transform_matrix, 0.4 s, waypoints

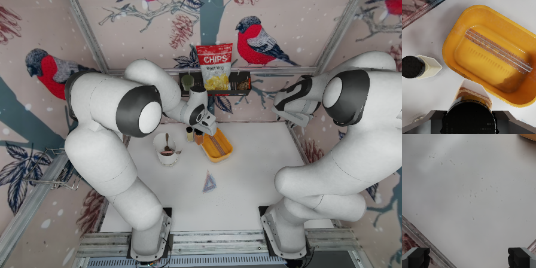R 459 -415 210, 0 1 -100, 72 70 1, 73. L 416 80 189, 0 1 -100, -56 -83 -1, 41. Camera -210 69 894, 65 0 -76, -1 -100 -1
right matrix: -0.698 0.716 0.002 0.459 0.716 0.698 0.006 -0.415 0.003 0.005 -1.000 0.210; gripper: 0.073
left matrix: 0.830 -0.558 0.001 0.416 -0.558 -0.830 0.007 0.080 -0.003 -0.006 -1.000 0.189; gripper: 0.041

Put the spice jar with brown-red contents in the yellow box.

right gripper: 0.074
left matrix: 0.735 -0.678 -0.002 0.387 -0.678 -0.735 0.000 0.001 -0.002 0.002 -1.000 0.179; gripper: 0.035
